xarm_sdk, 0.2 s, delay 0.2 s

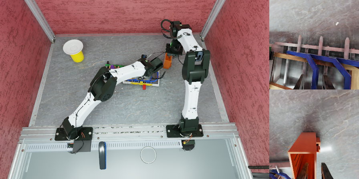R 458 -278 92, 10 -1 -100, -21 -98 -1, 23. L 367 -64 41, 52 20 -83, -1 -97 -24, 29. Camera -195 -17 917, 46 -2 -89, -3 -100 0
right.set_servo_cartesian([458.4, -277.6, 92.3, -179.6, -5.6, -12.1])
right.set_gripper_position(197)
left.set_servo_cartesian([367.0, -64.0, 40.5, -163.9, -30.0, -8.7])
left.set_gripper_position(251)

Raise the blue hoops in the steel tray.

right.set_servo_cartesian([457.8, -277.7, 88.0, -179.7, -5.3, -12.1])
right.set_gripper_position(198)
left.set_servo_cartesian([368.1, -64.6, 42.7, -165.6, -29.8, -7.8])
left.set_gripper_position(252)
